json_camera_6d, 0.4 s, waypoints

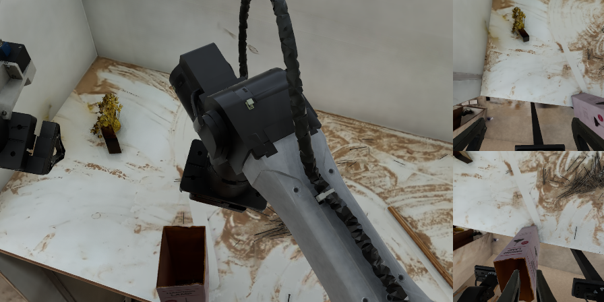R -10 59 631, -14 38 92, 97 26 4, 19. L -266 -5 633, 10 15 98, 98 16 -12, 93. Camera 823, 0 -58 -81
{"right": {"position": [-0.010, 0.059, 0.631], "rotation": [0.219, -0.889, 0.401, 0.966, 0.256, 0.039], "gripper": 0.019}, "left": {"position": [-0.266, -0.005, 0.633], "rotation": [0.178, -0.976, 0.128, 0.979, 0.163, -0.122], "gripper": 0.093}}

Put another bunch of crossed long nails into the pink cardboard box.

{"right": {"position": [0.050, 0.039, 0.756], "rotation": [0.509, -0.738, 0.443, 0.856, 0.489, -0.169], "gripper": 0.027}, "left": {"position": [-0.266, -0.005, 0.633], "rotation": [0.178, -0.976, 0.128, 0.979, 0.163, -0.122], "gripper": 0.093}}
